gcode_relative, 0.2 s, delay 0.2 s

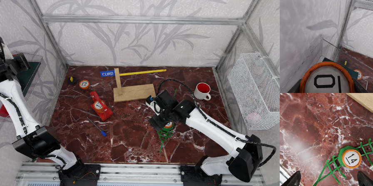R 225 -81 181, 29 29 -91, 71 -71 0, 87. L 369 552 419, 77 39 -50, 45 -89 0, 68. Camera -146 6 945, 57 0 -82, 2 -100 1

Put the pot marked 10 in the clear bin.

T1 G91 G1 X0.0 Y0.0 Z0.0 A0.0 B0.0 C0.0 S87.6
T2 G91 G1 X1.0 Y1.2 Z-3.1 A-0.2 B0.7 C0.1 S57.4
